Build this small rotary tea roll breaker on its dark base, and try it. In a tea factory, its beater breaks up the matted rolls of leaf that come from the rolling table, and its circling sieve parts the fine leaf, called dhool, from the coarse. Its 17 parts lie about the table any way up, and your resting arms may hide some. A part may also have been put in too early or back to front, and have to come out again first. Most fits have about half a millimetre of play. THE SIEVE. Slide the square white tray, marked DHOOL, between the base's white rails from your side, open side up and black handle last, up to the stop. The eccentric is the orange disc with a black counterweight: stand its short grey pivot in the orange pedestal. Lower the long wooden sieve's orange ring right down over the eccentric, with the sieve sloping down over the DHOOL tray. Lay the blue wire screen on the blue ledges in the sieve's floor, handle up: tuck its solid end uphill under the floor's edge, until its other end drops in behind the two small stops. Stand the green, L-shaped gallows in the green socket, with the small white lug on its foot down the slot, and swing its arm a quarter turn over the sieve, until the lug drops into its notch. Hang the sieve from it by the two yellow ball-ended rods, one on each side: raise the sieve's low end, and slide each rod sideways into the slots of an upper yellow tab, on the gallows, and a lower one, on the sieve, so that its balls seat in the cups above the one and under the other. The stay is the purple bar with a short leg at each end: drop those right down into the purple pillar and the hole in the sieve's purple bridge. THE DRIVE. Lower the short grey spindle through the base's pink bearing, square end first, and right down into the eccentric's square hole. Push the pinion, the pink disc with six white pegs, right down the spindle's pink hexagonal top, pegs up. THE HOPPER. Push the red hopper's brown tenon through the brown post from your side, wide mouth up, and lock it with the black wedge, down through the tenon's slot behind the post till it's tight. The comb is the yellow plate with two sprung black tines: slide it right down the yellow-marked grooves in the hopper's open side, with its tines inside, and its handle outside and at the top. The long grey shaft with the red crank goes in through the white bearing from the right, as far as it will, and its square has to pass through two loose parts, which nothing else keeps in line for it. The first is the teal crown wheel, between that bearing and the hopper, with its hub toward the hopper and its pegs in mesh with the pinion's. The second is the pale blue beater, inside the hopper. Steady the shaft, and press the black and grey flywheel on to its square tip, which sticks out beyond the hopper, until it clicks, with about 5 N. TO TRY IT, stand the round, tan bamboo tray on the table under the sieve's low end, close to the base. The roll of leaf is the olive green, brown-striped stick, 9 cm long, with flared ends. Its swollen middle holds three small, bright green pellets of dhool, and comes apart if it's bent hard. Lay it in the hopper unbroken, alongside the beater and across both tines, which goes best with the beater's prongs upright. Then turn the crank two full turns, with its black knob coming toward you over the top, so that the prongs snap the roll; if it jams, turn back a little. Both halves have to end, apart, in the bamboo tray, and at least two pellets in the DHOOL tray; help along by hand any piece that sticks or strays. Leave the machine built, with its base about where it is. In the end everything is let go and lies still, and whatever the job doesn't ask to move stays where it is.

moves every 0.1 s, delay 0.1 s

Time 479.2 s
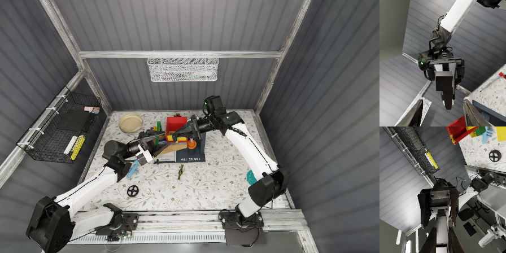C551 R486631342405528485532581451014 L477629335595474518531586460049

L498500494
L498500495
L499500495
L499500496
L499500498
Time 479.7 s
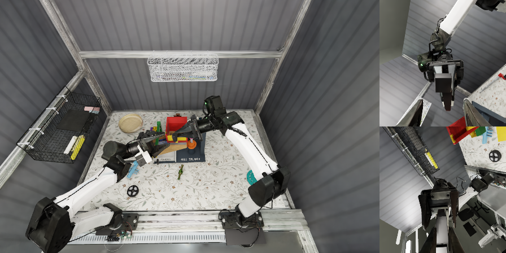C551 R486631342405528485532581451014 L477628334595474516531586460049

hold
hold
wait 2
L509498502
L515496504
L518495506
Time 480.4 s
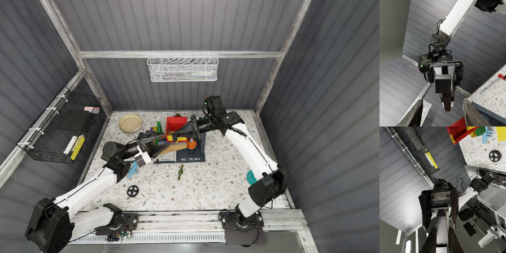C551 R486631342405528485532581451014 L477628333595474515530586460049

L519493508
L517493510500497500500
L515494509500496501500
L513495509500496501500
L512495509500497501500
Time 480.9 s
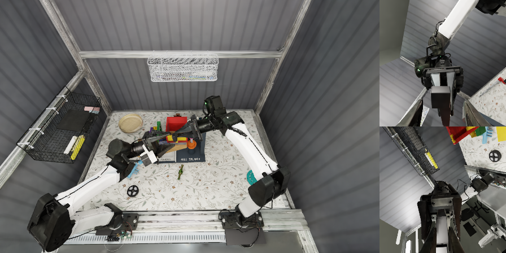C551 R486631342405528485532581451014 L483627333595474515530586458049

L512495510
L513496509
L511496508
L508496506
L506496506
